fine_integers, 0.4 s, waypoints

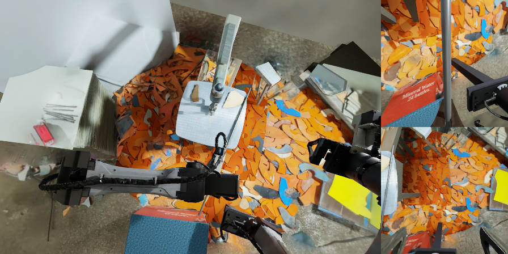R 279 -350 200, 46 1 -89, 2 -100 0, 93. L 115 -118 -4, 10 -30 -95, -9 -95 30, 4. Camera 109 -34 655, 25 8 -97, 32 -95 0
27895,-35015,20048,-30445,-298,-7392,9320,11542,-11770,-413,28293,-1050,1556,367

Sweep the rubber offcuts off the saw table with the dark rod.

27891,-35005,20052,-30441,-299,-7393,9320,11720,-6774,-610,29204,-956,1231,0
